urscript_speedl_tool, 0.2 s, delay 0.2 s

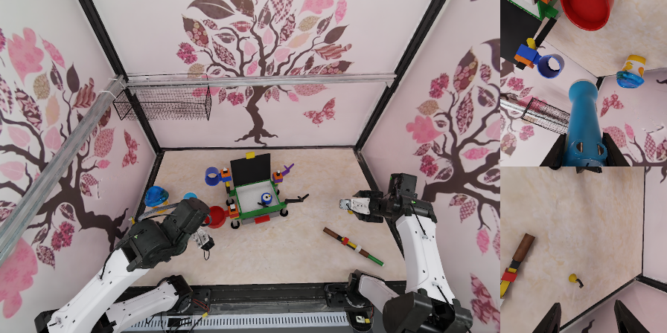R 381 683 389, -20 81 55, 8 -55 83, 54. L -201 581 316, -15 60 78, -77 42 -48, 32. Camera 888, -1 77 64, 100 1 0

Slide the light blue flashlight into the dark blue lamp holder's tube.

speedl(in_tool([0.000, 0.000, 0.000, 0.00, 0.00, 0.00]), a=5) # right
rq_move(107) # right
speedl(in_tool([0.096, -0.040, 0.048, 0.19, -0.26, -0.29]), a=5) # left
rq_move(255) # left
